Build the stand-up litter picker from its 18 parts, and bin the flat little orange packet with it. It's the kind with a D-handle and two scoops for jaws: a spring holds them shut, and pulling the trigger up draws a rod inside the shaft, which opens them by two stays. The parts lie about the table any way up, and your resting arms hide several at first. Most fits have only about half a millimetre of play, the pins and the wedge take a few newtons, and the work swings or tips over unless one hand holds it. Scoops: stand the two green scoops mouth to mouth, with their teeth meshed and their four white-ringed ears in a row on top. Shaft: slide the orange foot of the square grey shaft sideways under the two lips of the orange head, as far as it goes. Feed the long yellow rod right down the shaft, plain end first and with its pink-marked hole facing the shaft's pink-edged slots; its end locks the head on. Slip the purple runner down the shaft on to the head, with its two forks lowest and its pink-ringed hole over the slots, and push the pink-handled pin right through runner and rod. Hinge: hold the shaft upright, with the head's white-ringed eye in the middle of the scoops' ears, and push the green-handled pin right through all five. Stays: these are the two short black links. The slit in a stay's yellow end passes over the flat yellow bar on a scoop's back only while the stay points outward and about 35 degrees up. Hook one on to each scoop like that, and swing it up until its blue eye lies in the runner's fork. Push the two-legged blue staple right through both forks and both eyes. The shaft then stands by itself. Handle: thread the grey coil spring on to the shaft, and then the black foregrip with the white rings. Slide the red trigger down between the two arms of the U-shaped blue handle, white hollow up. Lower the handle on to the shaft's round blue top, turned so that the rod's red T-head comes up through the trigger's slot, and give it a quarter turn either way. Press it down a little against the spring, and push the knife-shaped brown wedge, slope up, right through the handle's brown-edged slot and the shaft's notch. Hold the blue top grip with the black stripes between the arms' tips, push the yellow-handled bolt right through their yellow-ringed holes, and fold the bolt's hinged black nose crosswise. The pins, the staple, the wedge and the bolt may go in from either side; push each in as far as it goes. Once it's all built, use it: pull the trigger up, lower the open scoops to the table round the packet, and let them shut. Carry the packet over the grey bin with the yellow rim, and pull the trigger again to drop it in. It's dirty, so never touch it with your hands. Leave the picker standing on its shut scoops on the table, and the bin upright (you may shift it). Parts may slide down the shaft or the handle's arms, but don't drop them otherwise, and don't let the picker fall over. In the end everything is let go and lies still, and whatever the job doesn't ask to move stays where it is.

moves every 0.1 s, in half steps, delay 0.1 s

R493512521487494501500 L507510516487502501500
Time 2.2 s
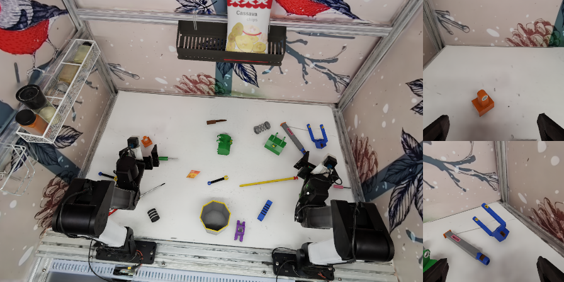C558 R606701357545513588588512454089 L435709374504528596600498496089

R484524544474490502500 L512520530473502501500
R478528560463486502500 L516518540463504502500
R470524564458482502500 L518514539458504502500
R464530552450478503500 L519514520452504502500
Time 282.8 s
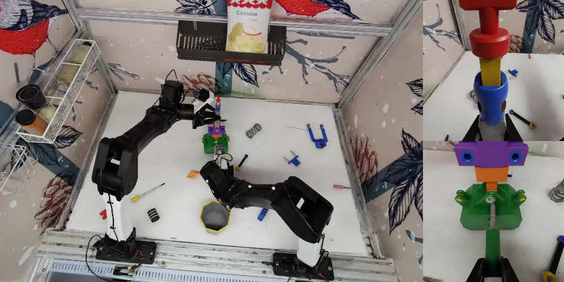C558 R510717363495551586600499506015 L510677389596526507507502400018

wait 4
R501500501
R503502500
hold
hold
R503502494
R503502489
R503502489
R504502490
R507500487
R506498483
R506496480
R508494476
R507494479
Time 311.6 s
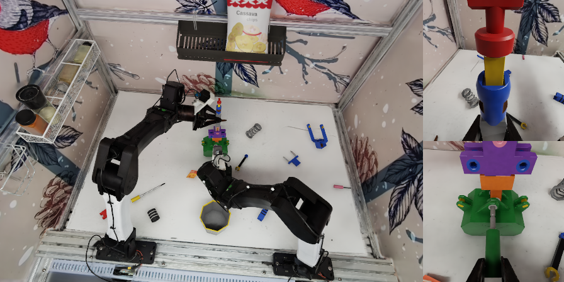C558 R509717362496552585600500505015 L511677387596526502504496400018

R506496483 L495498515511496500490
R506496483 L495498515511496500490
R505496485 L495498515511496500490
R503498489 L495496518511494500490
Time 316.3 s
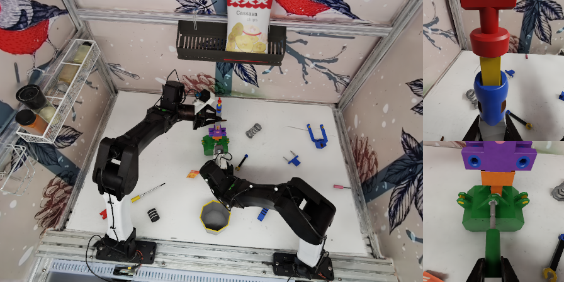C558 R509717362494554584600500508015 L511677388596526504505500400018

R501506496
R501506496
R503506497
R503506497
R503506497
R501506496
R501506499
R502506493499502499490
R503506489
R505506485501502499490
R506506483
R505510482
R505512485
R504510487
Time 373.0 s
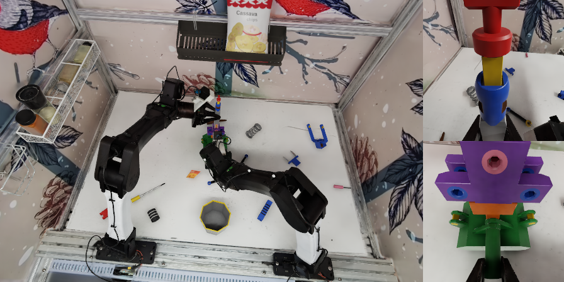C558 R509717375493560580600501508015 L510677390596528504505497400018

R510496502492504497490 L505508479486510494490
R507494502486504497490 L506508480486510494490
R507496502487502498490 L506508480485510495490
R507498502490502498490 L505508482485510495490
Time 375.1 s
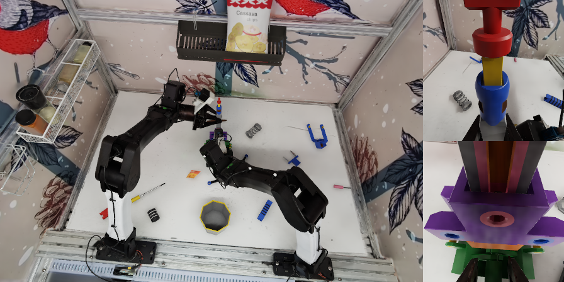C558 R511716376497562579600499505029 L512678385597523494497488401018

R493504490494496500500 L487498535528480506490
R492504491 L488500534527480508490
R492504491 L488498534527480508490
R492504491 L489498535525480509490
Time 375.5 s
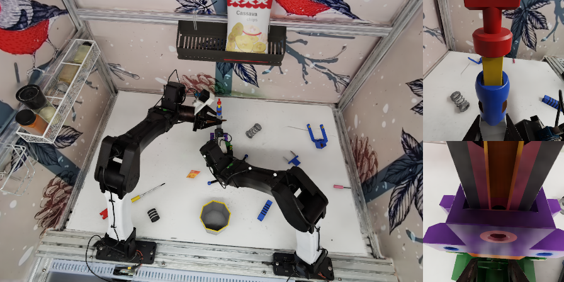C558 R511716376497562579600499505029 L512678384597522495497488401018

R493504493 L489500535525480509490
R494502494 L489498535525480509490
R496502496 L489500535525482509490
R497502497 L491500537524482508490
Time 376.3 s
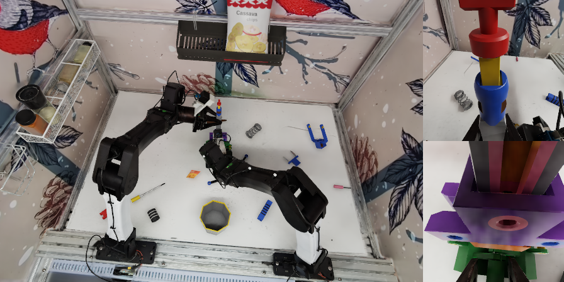C558 R509717375495564576600499508029 L511678385597524499500493400018

R503496503 L495500530513488504490
R503496503 L497498523508490503490
R503496503 L498498516504494501490
R503496503 L498498510
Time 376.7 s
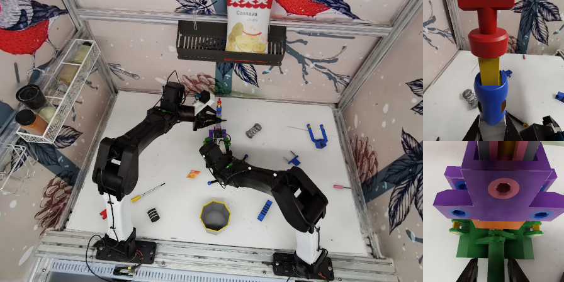C558 R509717375495564576600499508029 L511678387597526504504499400018

R503496503 L500498506
R501496501
R501496501
R501496501
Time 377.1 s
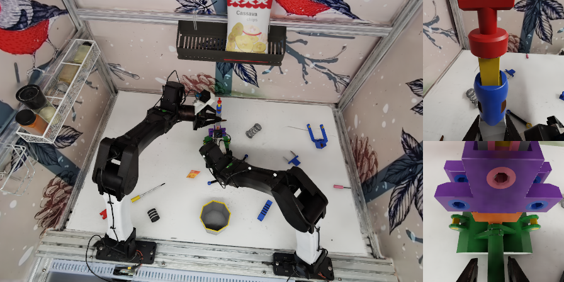C558 R510717375495564577600499507029 L511678388596527505506500400018

hold
hold
hold
hold
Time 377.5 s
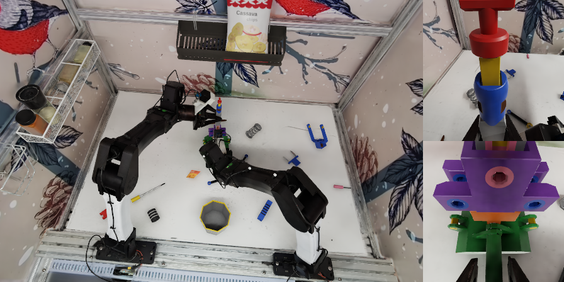C558 R510717375496563577600499507029 L511678388596526506506500400018

R500484492
R502468482
R511448468499504501500
R518426455494506503500
R545438451483514505500 L500498497
R569462453470520506500 L500494497
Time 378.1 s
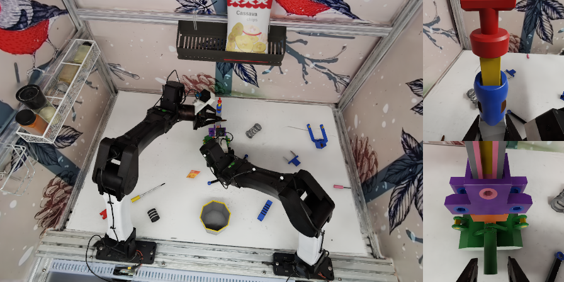C558 R512708371496564577600501504029 L511677388596526506506500400018

R590488458460526508500 L503492500
R600506457455528508500 L504490501500504500490
R600508451452530510500 L510492510500508500490
R593504447452528513500 L517500514499512499490
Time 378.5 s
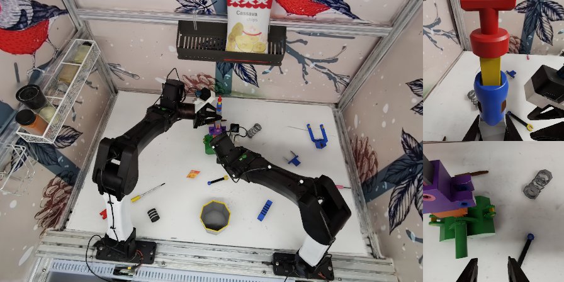C558 R526706368505575566599504488029 L512674389596526505505500400018

R586500445450528515500 L522510520497516500490
R583500445452526516500 L522518520496518501490
R566508450450526515500 L522520517496518501490
R550516454449524516500 L524518513496520501490
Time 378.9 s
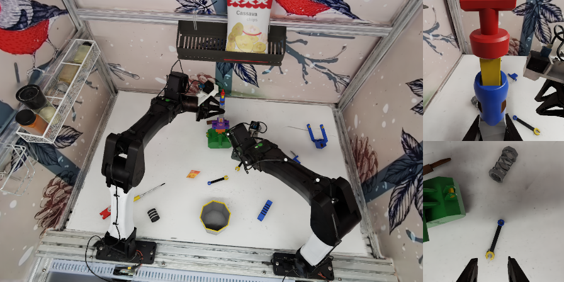C558 R540705365509586550595507470029 L515674396597526500500501400018

R519526471447522517500 L521518505496518501490
R499548482444522517500 L518518499496516501490
R486568486442520514500 L512522489493514501490
R483568480443518513500 L509522486493512501490
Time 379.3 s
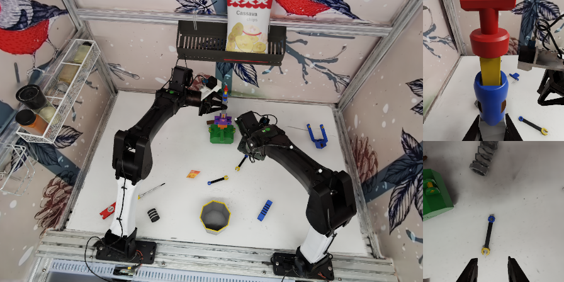C558 R542708369506594533590509457029 L517674399596526496495502400018

R485554476450516512500 L507522485493510501490
R491534470462510509500 L506518483494508500490
R494528467466508508500 L507516485496506499490
R494526470467508506500 L507514485496506499490
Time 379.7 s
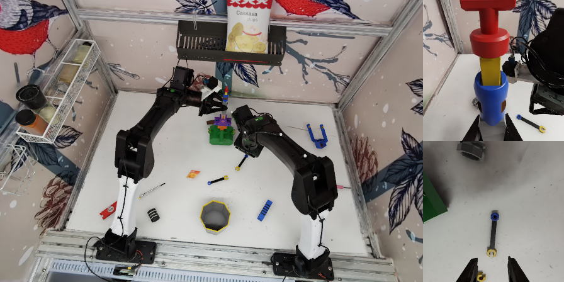C558 R539713370503598520586507450029 L517675399596527494494501400018

R493528476469508505500 L506514486496506499490
R495532474469508505500 L506516486496506499490
R496530473469508505500 L504514487496506499490
R496528473469508505500 L503514492
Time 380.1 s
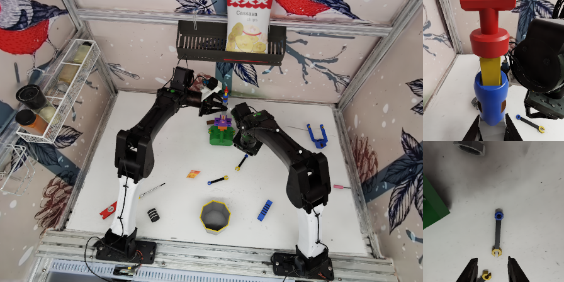C558 R538715372501599513584506446029 L517677398596527493493499400018

R496526473472506505500 L503506494
R498522469474504502500 L503506497
R501518466479502501500 L503506497
R502514468480502500500 L503506497
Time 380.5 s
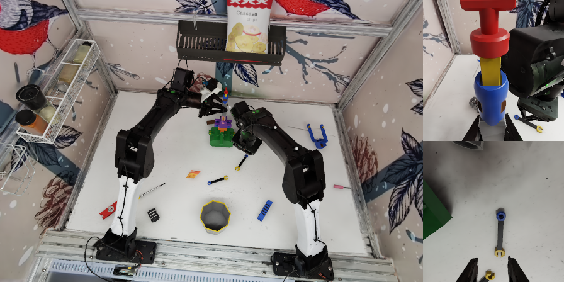C558 R537717372499600508583505444029 L517677398596526492491500400018

R501514469482500501500 L503508497
R502514470483500500500 L501508499
R502514470483500500500 L501506499
R503512475486500500500
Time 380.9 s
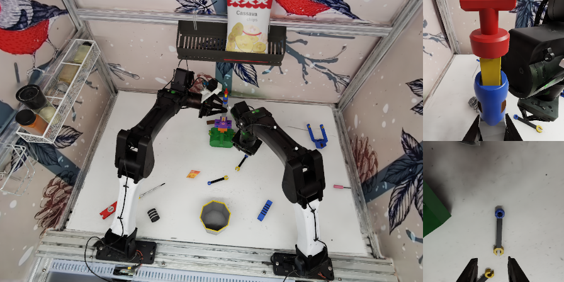C558 R537717371499600505583504444029 L517677398596526491491499400018

R502508482489500500500
R502504490494500500500
R501500496
hold
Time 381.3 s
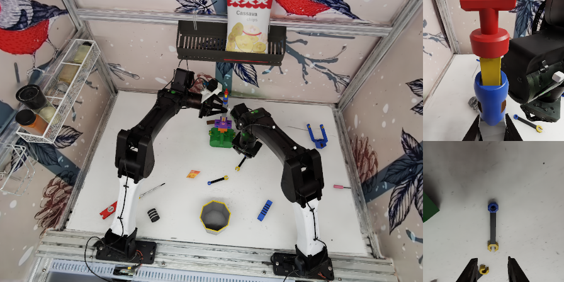C558 R537719368499600500583501444029 L517677398596526491491499400018

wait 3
R501516504
R500532508
R501548510
R501560507
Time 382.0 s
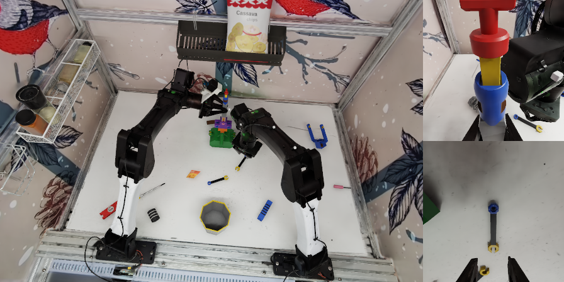C558 R537720369499600501582501443029 L517677398596526491491499400018

R501550504
R500544506
R498538507
R499538504
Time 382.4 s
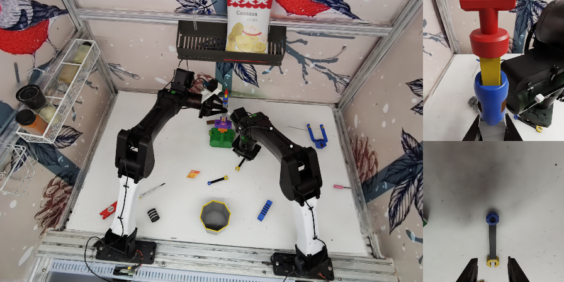C558 R538726369499600500582501443029 L517677398596526491491499400018

R500536503
R500534503
R501532501
R500532500
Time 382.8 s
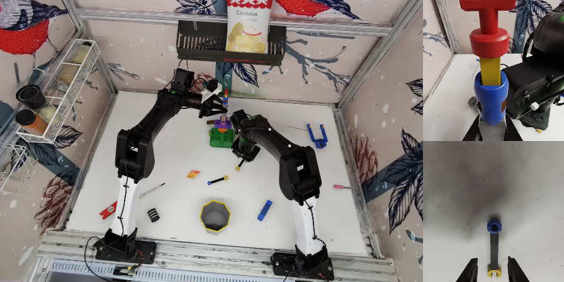C558 R538730370499600501582501443029 L517677398596526491491499400018

R501532499
R500530500
R500524500
R501520499
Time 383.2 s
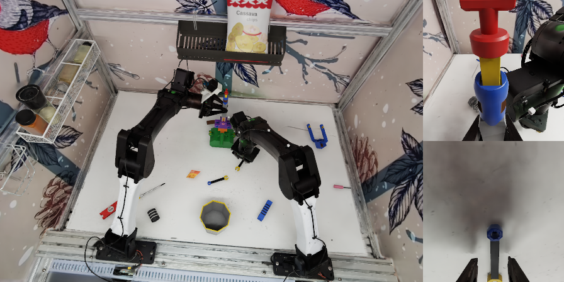C558 R537732370499600501582501443029 L517677398596526491491499400018

R500516497
R501516496
R501514496
R501514496
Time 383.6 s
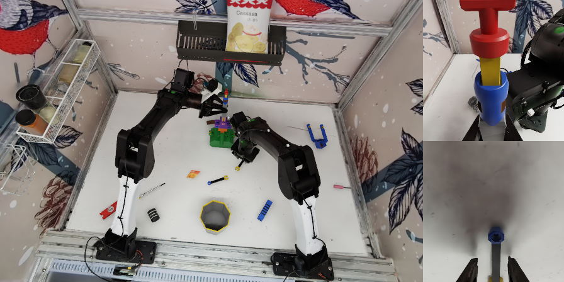C558 R537733370499600501582501443029 L517677398596526491491499400018

R501512496
R500508500
hold
hold
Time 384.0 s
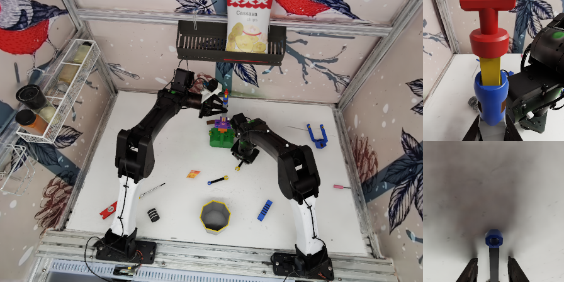C558 R538734370499600500582501443029 L517677398596526491491499400018

hold
hold
hold
R501498499500500500471
R501498499500500500471
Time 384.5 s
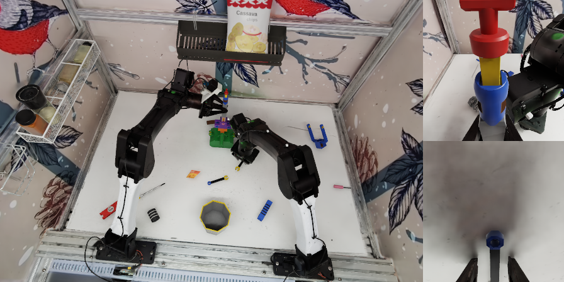C558 R538734370499600500582501443011 L517677398596526491491499400018

R501498499500500500489
R501498499500500500492
R500498500500500500492
R500498500500500500492
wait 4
R500468497
R501436496
R499416493507488496492
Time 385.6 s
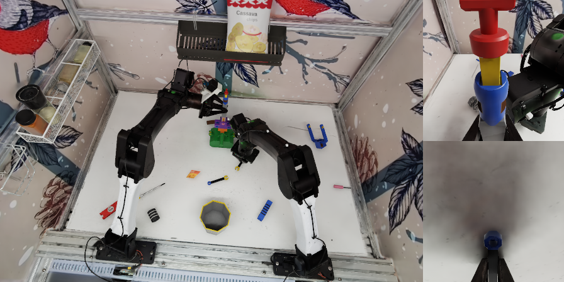C558 R538734369500600499582499443008 L517677398596526491491499400018

R492400497516476493492
R489404497526464489493
R485412495531456486492
R482426493533452485492
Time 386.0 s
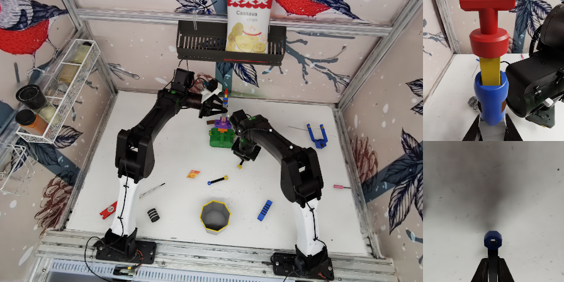C558 R537724368503600505589500455008 L517677398596526491491499400018

R483440494533450485492
R486444503534452484492
R484442507537450484492
R480438511540452484492
